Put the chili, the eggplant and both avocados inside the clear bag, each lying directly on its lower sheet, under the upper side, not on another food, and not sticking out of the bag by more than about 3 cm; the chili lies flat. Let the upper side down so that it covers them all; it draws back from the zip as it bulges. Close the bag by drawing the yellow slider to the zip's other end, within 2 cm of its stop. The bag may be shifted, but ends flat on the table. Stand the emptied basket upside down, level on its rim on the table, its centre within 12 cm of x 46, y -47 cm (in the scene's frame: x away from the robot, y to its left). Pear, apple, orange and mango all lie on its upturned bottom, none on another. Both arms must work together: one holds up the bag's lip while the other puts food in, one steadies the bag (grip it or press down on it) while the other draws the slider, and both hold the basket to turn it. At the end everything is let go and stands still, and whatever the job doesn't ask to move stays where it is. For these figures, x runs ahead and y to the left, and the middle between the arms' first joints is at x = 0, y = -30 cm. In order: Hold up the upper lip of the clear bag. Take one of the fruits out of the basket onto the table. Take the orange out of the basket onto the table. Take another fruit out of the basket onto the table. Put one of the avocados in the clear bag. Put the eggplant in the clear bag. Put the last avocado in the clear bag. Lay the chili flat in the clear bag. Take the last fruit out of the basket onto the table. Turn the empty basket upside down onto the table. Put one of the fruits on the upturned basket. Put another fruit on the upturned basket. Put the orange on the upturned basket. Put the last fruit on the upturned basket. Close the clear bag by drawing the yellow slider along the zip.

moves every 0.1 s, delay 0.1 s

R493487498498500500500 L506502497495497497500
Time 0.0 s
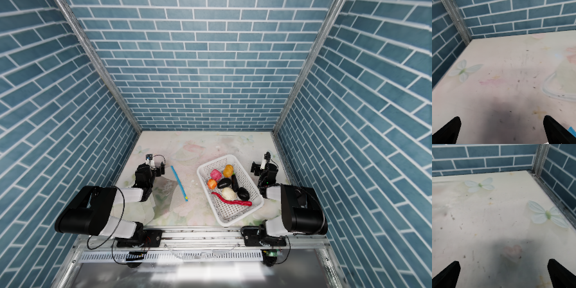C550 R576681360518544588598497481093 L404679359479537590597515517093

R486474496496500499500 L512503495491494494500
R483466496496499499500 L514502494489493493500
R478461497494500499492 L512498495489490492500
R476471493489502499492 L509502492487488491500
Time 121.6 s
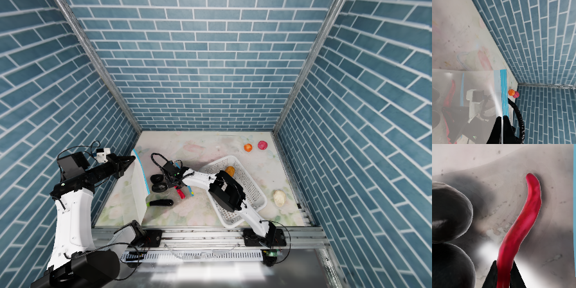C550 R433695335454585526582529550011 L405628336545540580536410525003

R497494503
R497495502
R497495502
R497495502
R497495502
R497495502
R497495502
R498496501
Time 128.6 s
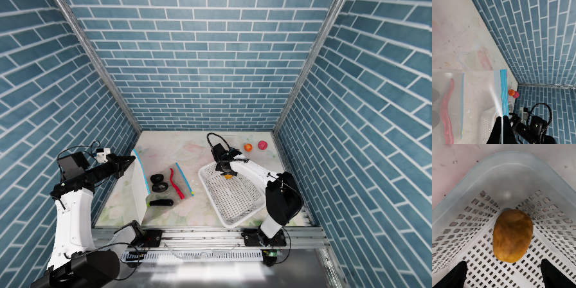C550 R519676345511593534595500469078 L405628336545540580536410525003

R504501497
R504501497
R504501497
R503501497
R503501497
R502500498
R502500498
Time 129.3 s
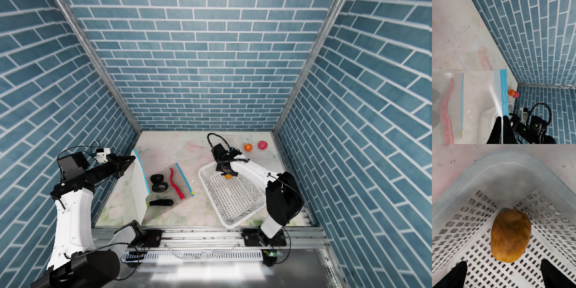C550 R520676345512593534595499469078 L405628336545540580536410525003

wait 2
R505512501499506500500
R509524502499513500500
R511536508500512500500
R508545514500508499500
R503538513500504499500
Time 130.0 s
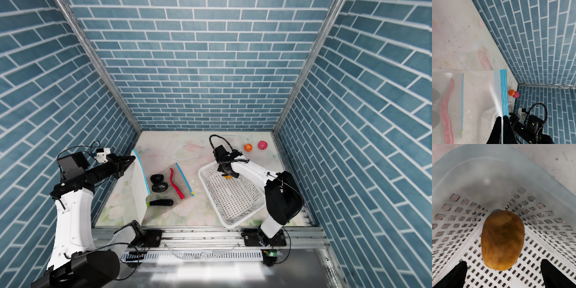C550 R523681345515594532592499461078 L405628336545540580536410525003

R499531513
R498523513
R498518511
R499516506
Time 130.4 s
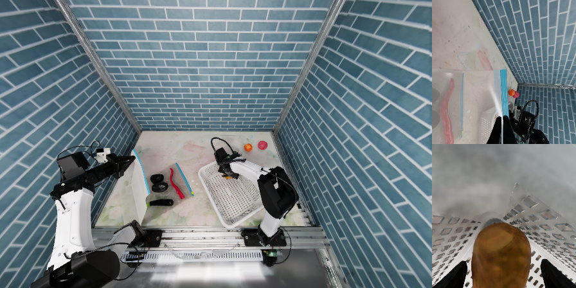C550 R524688348516593532591499458078 L405628336545540580536410525003

R499513503
R499511501
R499511501498499499460
R499511500498499499460
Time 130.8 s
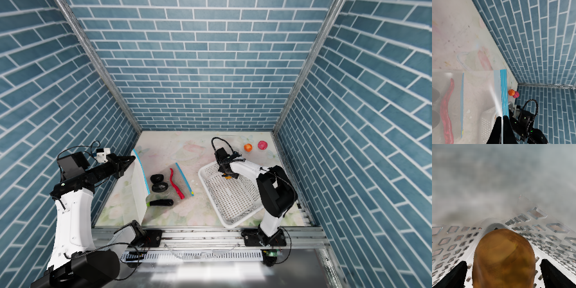C550 R524689349515593533590500457069 L405628336545540580536410525003

R499510500498499499460
R499511500498499499460
R499511500498499499460
R499511500
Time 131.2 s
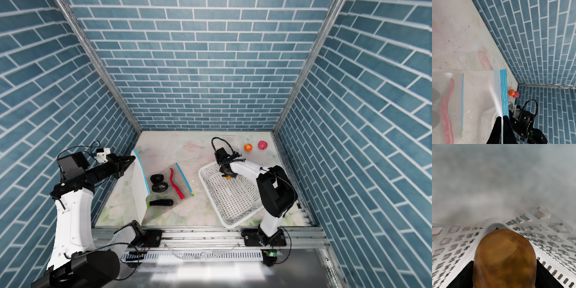C550 R524689349515593533590501457060 L405628336545540580536410525003

R499510500498499499490 L510509507496500507498
R500510500498499499490 L519518514491500514498
R494498493 L523523517489499518498
R488486485 L515524518489495518498
R483475479 L506520518490492518498
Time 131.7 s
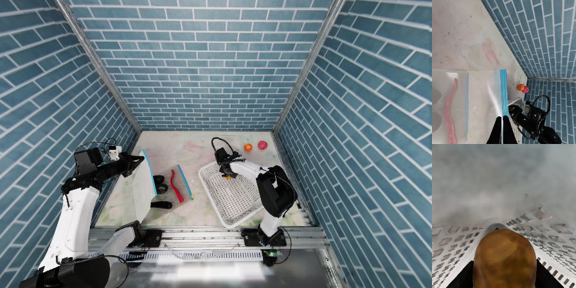C550 R524689349516593533590500457060 L414633339545551574547417529003

R485461479498496500490 L504518519491491519498
R490450485500495501490 L505517519492491520498
R497447491501495501490 L505516518493492519498
R502447493500492501490 L503517517493492519498
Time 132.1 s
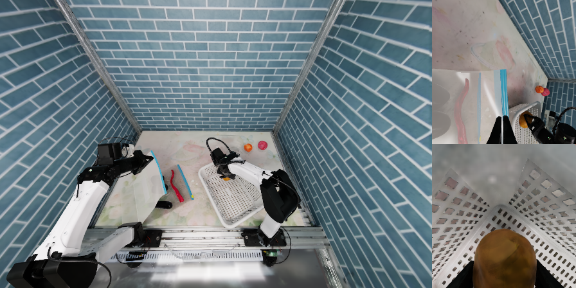C550 R521680343515593533592499460060 L421641343535565568560429537003

R506450493499489499490 L502517517493492519498
R509453492498487499490 L502517516493493519498
R515455491498485500490 L504521514492493520498
R522458490497484500490 L504524514491494521498
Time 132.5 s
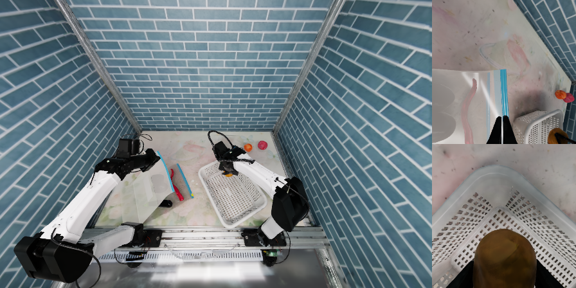C550 R523666342514593535594499467060 L426647348522575562571444543003

R519467490497485501490 L502521511492494518498
R522475489498484501490 L500522509492494518498
R526483488498483502490 L500523508492495519498
R528488487498483502490 L500522507492495519498
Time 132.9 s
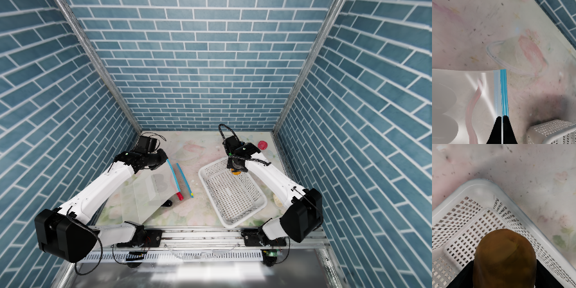C550 R532657340511593536597498476060 L431655351509583555578460548003

R532494486498483501490 L500525506492496519498
R530498486498481501490 L499524505492496519498
R531501486498481502490 L498524504491496519498
R531501489499480502490 L497526504491496520498
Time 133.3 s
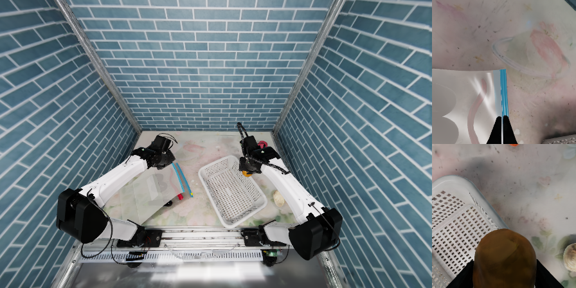C550 R547655336508593535599497485060 L434664354496588548583477550003

R530501490500479503490 L496527503490497521498
R526501492500479503490 L495525501491497521498
R523509494501478503490 L494527500490497522498
R521516495501476503490 L493528498489497523498
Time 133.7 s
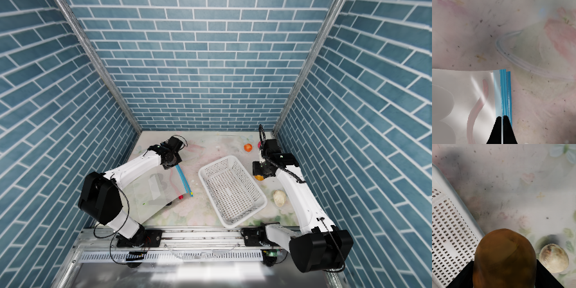C550 R562656331505594534600496495060 L437673356482590540585494552003

R515518497502478504490 L492525497490498521498
R510521501503478504490 L490524496490498521498
R507525504505478504490 L489523494490498521498
R506529505506479504490 L489525495489498522498
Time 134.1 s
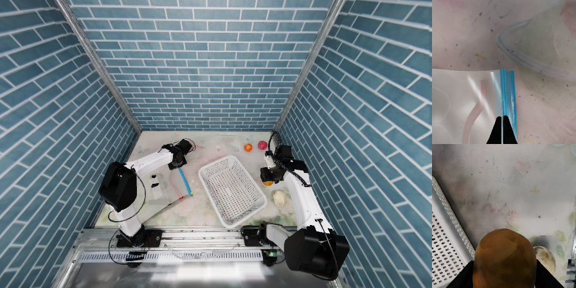C550 R571664327500595531600497507060 L438682357468589533585511552003

R507532505506480504490 L489519493491498518498
R506532508507480503490 L488510493494498513498
R505531510507481503490 L491502495498499507498
R501522511506484503490 L493500496499499506498
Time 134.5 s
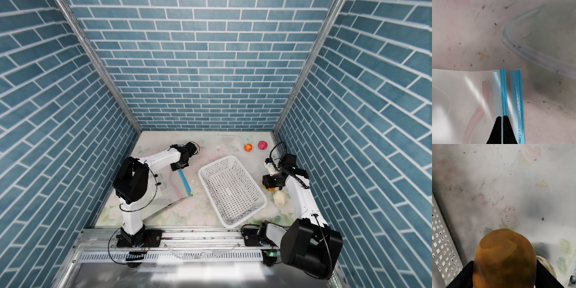C550 R577677324495595530598498521060 L437687357457587526583525550003

R497518512506488503490 L493500496499499506498
R495516513506490504490 L493500496499499506498
R494519510505492504490 L493500496499499506498
R494518509504494504490 L493500496499499506498
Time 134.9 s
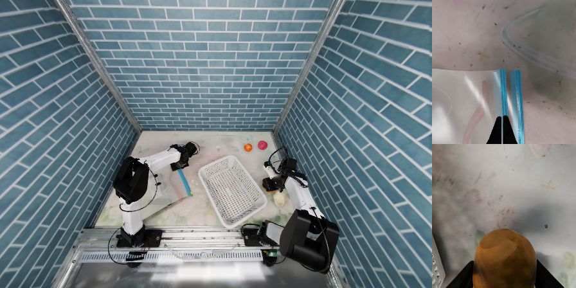C550 R578684325493595531596498528060 L437687357457587526582525551003

R493513509504494504490 L493500496499499506498
R493507509504495504490 L494500496499499505498
R493506509504496505490 L495500497499499504526
R493507507503496505490 L496499498499500502526
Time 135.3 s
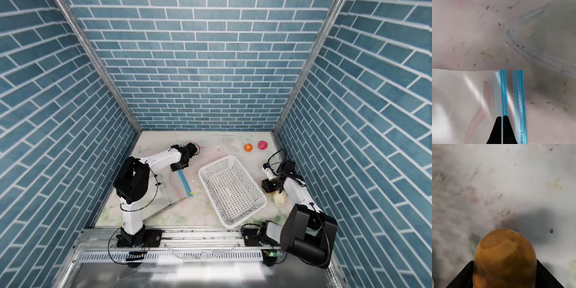C550 R578687326494595532595496530060 L436687356454585526581528551009

R492509505503496505490 L498499499499500501518
R492510505502496505490 L498500498
R491510505502496505490 L498500498
R492507506502496505490 L498500498
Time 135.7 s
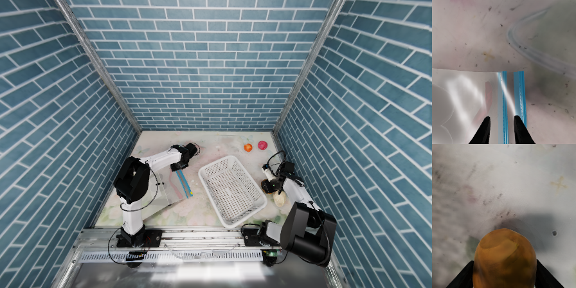C550 R578690326493595532595497530060 L436687356453585526580528552028

R492504506503496505490 L498500498
R492502505503497505490 L498500498
R492502505503497505490 L499500498
R492501505502497505490 L499500498
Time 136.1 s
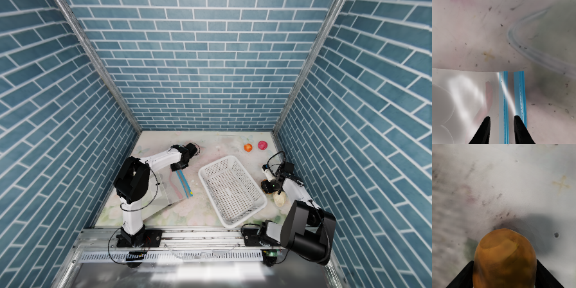C550 R578691326493594532595497530060 L436687356453585526580529552028

R491501505502497505490
R491501505502496505490
R492501505502497505490
R492501505502497505490
